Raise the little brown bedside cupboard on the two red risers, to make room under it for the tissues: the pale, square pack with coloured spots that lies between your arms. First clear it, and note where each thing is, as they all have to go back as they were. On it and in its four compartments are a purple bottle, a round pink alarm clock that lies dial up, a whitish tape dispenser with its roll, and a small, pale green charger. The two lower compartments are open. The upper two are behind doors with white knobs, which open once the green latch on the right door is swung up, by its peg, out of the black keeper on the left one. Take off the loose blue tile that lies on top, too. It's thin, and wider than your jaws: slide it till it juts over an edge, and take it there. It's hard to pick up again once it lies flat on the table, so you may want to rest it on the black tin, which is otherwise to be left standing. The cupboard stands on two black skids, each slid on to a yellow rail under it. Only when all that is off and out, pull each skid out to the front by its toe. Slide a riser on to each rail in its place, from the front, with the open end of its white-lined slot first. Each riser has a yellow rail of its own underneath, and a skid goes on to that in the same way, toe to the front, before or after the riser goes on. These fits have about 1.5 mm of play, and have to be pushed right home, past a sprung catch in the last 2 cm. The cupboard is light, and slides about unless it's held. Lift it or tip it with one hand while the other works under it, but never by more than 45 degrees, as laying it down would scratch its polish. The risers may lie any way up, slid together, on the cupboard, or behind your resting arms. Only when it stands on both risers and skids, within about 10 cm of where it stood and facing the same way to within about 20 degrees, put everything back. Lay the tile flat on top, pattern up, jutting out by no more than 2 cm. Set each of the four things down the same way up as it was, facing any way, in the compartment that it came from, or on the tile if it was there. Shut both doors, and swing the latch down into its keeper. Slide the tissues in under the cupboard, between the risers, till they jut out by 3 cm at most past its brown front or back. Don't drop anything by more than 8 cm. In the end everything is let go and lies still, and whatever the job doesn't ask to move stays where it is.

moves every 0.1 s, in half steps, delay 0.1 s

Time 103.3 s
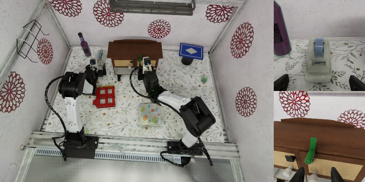C564 R514682388482512598598500518040 L433725421508515599600500492090

R495502480
R493506490
R490508495
R490506495
R490506495
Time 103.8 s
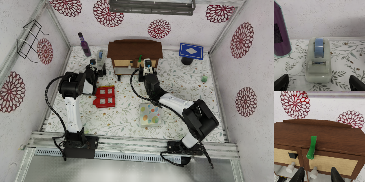C564 R514681385482511598598501518040 L433725421508515599600500492090

R488508495
R490506497
R494506498
R498506500
R498506500
R498506500
R498506500
R500506502
R500506502
R500506502
R500506502
R500506502
R500506502
R500504502
R500504502
R500504500
hold
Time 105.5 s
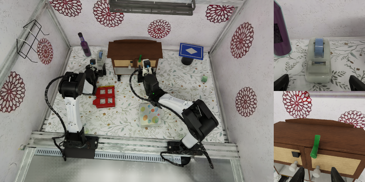C564 R513681384481511598598501519040 L433725421508515599600500492090

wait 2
R500504500505500490510
R500506502511500479510
R500528500515500459506
R498546498520498443500
R498558496521496428500
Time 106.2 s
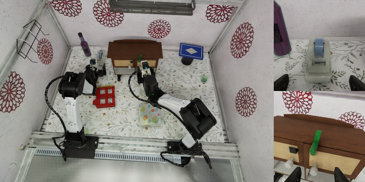C564 R513685385482511598597488519050 L433725421508515599600500492090

R496554494521496422500
R496530494523496420500
R494512494525494420500
R496498496525494420500
R496496496523494420500
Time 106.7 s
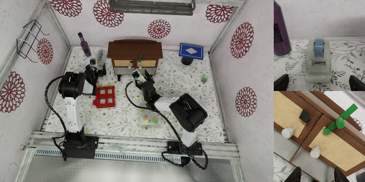C564 R513698384484513598582446521050 L433725421508515599600500492090

R496494494523496420500
R496496494523496418500
R496500494523496418500
R498500494521496418500
R498500494521496420500
